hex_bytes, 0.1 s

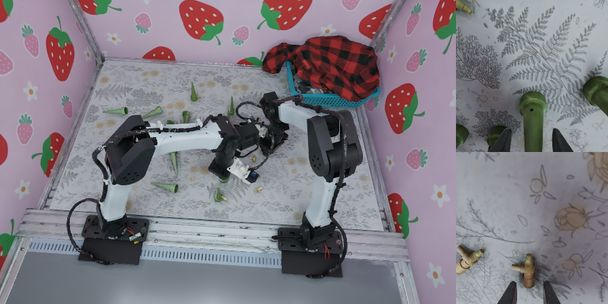R 167 855 485, -6 100 -4, 69 7 72, 22. L 8 820 381, 0 100 0, -48 0 -88, 35. Camera 876, 2 87 49, 100 -2 0

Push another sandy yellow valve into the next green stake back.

7FD7FD806800800800C208047FF7F9806807802A06
